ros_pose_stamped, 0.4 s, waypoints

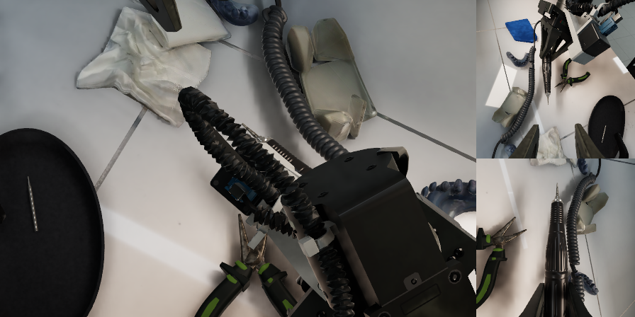R 218 -43 63, 52 32 -79, 85 -23 47, 22. L 274 108 153, -39 -67 -63, -91 39 16, 36. Camera -24 -77 753, 34 17 -93, 47 -88 1
right_pose: {position: {x: 0.2176, y: -0.0435, z: 0.0629}, orientation: {x: 0.717, y: 0.617, z: 0.321, w: 0.052}}
right_gripper: {position: 0.0223}
left_pose: {position: {x: 0.2741, y: 0.1077, z: 0.1527}, orientation: {x: 0.526, y: -0.734, z: 0.175, w: 0.392}}
left_gripper: {position: 0.0358}

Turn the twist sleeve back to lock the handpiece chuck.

right_pose: {position: {x: 0.2147, y: -0.0337, z: 0.0589}, orientation: {x: 0.749, y: 0.603, z: 0.244, w: -0.126}}
right_gripper: {position: 0.0000}
left_pose: {position: {x: 0.2749, y: 0.1104, z: 0.1567}, orientation: {x: 0.526, y: -0.739, z: 0.173, w: 0.384}}
left_gripper: {position: 0.0356}
